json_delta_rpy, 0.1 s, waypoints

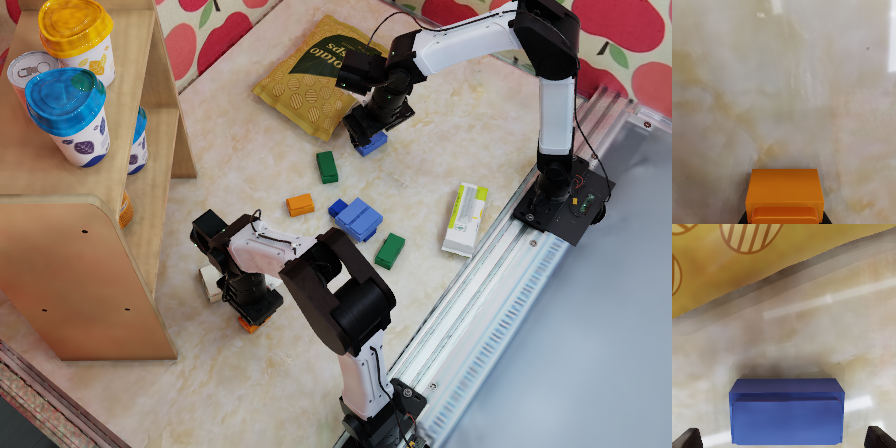R 350 -181 47, 25 -6 -97, -27 -96 -1, 83. L 291 259 23, -1 1 -100, -98 18 1, 31. Camera -135 607 1170, 31 -43 -85, -80 -59 1

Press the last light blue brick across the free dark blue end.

{"right": {"position": {"x": -0.6, "y": -1.6, "z": -19.8}, "rotation": {"roll": -0.1, "pitch": 1.5, "yaw": 0.4}, "grip": 0.88}, "left": {"position": {"x": -0.2, "y": -0.9, "z": 0.6}, "rotation": {"roll": -0.5, "pitch": 0.5, "yaw": 0.4}, "grip": 0.20}}
